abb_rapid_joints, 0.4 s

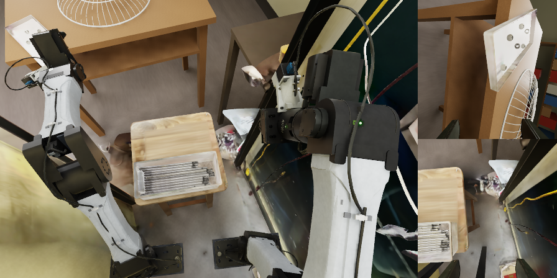R joints -12 76 98 -83 -7 -12, 273 -189 307, 49 2 -87, 2 -100 -1, 50. L joints 18 132 117 -18 -13 -97, 603 388 178, 70 47 -54, 46 27 84, 56. Camera 62 -5 732, 40 -8 -91, -9 -99 4
T_ROB_R: MoveAbsJ [-12.4,75.7,97.5,-83.4,-7.1,-11.6], vmax, fine, tool0;
T_ROB_R: g_MoveTo 49.9;
T_ROB_L: MoveAbsJ [18.1,131.8,117.0,-18.4,-13.0,-96.9], vmax, fine, tool0;
T_ROB_L: g_MoveTo 56.2;

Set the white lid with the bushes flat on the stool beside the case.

T_ROB_R: g_MoveTo 49.5;
T_ROB_L: MoveAbsJ [19.6,138.2,123.7,-13.7,-17.6,-98.0], vmax, fine, tool0;
T_ROB_L: g_MoveTo 55.7;
